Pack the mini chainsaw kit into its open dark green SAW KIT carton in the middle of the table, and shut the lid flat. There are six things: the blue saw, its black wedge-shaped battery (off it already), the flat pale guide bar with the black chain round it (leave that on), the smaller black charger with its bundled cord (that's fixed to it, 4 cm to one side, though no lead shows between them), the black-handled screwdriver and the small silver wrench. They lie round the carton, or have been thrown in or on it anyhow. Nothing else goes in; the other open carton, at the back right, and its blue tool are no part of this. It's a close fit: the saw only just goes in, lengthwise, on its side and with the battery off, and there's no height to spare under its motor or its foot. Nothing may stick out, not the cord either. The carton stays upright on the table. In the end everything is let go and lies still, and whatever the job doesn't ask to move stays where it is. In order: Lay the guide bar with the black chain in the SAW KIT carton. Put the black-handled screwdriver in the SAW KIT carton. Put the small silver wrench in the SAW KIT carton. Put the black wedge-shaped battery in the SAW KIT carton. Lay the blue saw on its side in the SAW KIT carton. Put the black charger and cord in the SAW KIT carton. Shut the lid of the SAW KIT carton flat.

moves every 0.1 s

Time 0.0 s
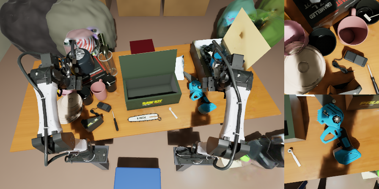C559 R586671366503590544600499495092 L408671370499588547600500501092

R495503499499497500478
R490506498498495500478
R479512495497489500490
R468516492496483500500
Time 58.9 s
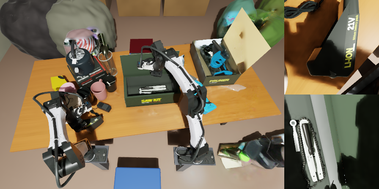C559 R513700411478592533516469594000 L411715339513598513570501429091

R490517471487501511500
R491519475488501510500
R493521478489501509500
R494519481490500507500
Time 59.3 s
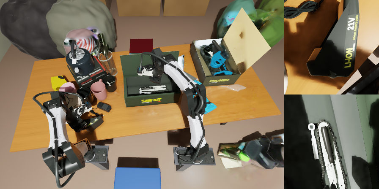C559 R512712406474594521519483597000 L411715339513598513570501429091

R496521483491500506500
R495524486492499505500
R497524486492499504500
R496529487491499503500
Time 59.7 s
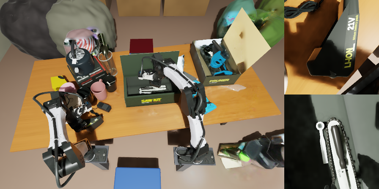C559 R512720404472595516520489597000 L411715339513598513570501429091

R496537488490499503500
R496543488490499502500
R497544487489499501500
R498532488491499501500
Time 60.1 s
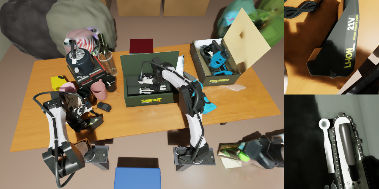C559 R512732403472596510520495598000 L411715339513598513570501429091

R497525490493499502500
R496521492495499503500
R496522491494499502500
R497520490494499502500
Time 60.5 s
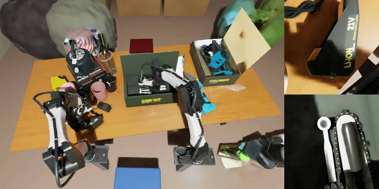C559 R511737403472596509520497598000 L411715339513598513570501429091

R497518490494499502500
R497515491495499502500
R498515491495499502500
R498516490495499502500
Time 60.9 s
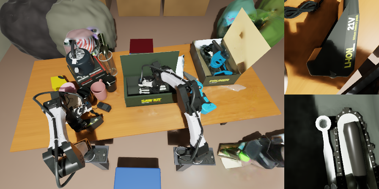C559 R511740403472596508520497598000 L411715339513598513570501429091

R498513490495499502500
R497512490495499502500
R497512491495499502500
R497511491495499502500
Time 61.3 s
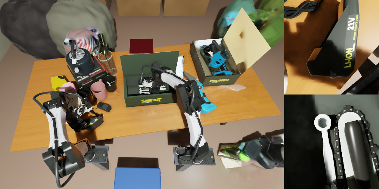C559 R511742403472596508520498598000 L411715339513598513570501429091

R498510490495499502500
R498510490496499502500
R498510490496499501500
R498510489495499501500
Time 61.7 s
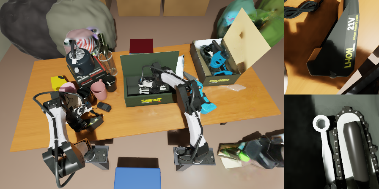C559 R511742404471595508521498598000 L411715339513598513570501429091

R498510489495499500500
R498509489495499500536
R499509490496499500536
R500508491496500500521
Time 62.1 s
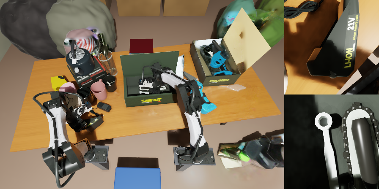C559 R511742403470595507521500598035 L411715339513598513570501429091

R499506494
R500506494
R500506494
R499506494
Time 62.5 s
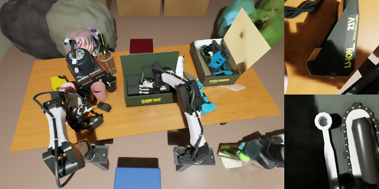C559 R511743403469595507521500598035 L411715339513598513570501429091

R500506494
R500506494
R500506494
R500506494
R499506494
R499506494
R500506494
R500506494
R499506494
R500506495
R500506494
R499506494
R500503494498497499500
R500499494498495499500
R499494495499492499500
R499490496500489499500
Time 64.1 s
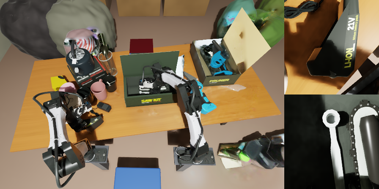C559 R512742401470595503519503598036 L411715339513598513570501429091

R499491498501488500464
R498493500503488501464
R497496503504491501488
R496499505504494501500
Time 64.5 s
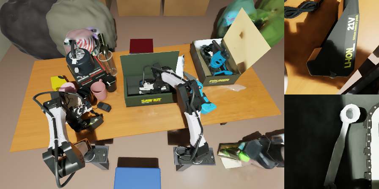C559 R512743399471596499510504599000 L411715339513598513570501429091

R497501504503496501500
R497503504502497501500
R497505504502497501500
R497505504502497501500
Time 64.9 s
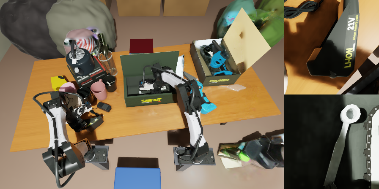C559 R512743399470595499509504600000 L411715339513598513570501429091

R498505503502497501500
R498505503
R498505503
R498505503
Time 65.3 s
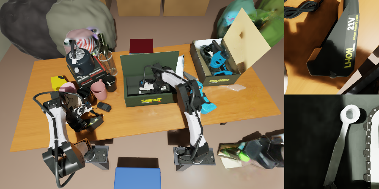C559 R512743399469595499509504600000 L411715339513598513570501429091

R498505503
R498505503502498499540
R498505503502498499540
R499505501501498499527
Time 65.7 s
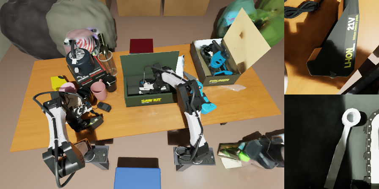C559 R511742399467594499509504600040 L411715339513598513570501429091

R500505504502498498505
R501506504502498497500
R501505504502498497500
R501505504502499497500
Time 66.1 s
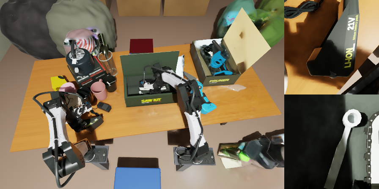C559 R511742399467594499508504600043 L411715339513598513570501429091

R501505504502499497500
R501505503502499497500
R501505503502499497500
R501505503502499497500
R501505503502499497500
R501505503502500497500
R501505503502500497500
R501505503501499497500
R501505503501499497500
R501505503
R501505504
R501505503
R501505504
R501505503
R501501504
R501499503
R501491504
R500483504
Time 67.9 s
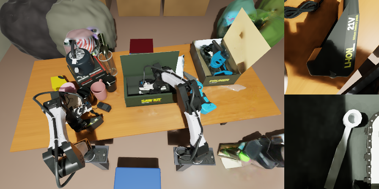C559 R511742399468595498507504600043 L411715339513598513570501429091

R495478507503503499500
R489474509505507502500
R477473513506513505500
R467474514507518507500
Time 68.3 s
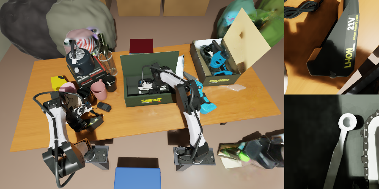C559 R509742400469595501513503599043 L411715339513598513570501429091

R462474514507522508500
R465476511505524508500
R477476508503520506500
R481476509503519506486
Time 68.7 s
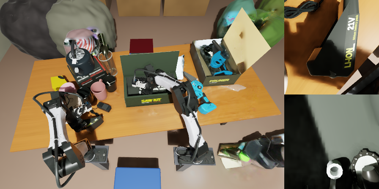C559 R499742402465593510531501595040 L411715339513598513570501429091

R482477510505517506486
R484477509505515506493
R489482505504511504500
R492485503503508503500
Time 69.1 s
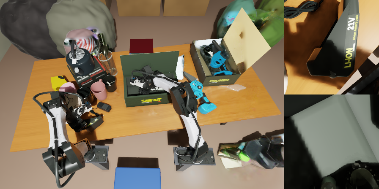C559 R495742405463592517542500591030 L411715339513598513570501429091

R493487502503505502500
R495490501503503502500
R496493500503502501500
R496496500503502501500
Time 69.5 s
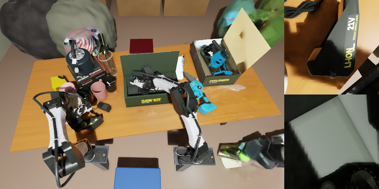C559 R494742405462591519545500589030 L411715339513598513570501429091

R497497500
R498499499
R499499498
R499498498
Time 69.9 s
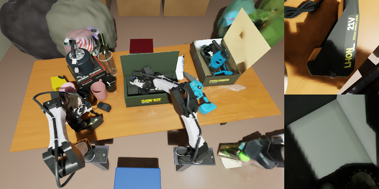C559 R494742405461590521545499589030 L411715339513598513570501429091

R499498498
R499498498
R498498498
R499498498
R499498498500500498470
R499498498500500498470
